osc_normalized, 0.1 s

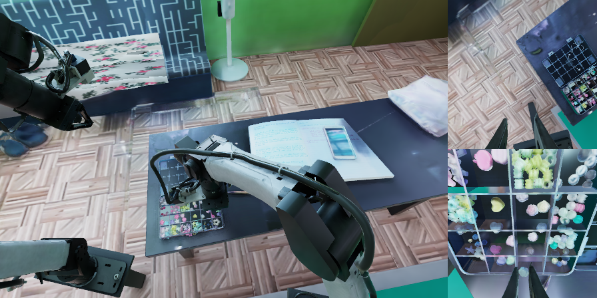R 227 21 32, -1 -4 -100, 95 33 -2, 9. L 276 334 265, 37 -11 -92, -27 -96 1, 26. Camera -3 -44 674, 54 10 -84, 18 -98 0

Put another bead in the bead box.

[0.000, 0.000, 0.000, 0.003, -0.001, -0.005, 1.00, 0.000, 0.000, 0.000, 0.000, 0.000, 0.000, 0.42]
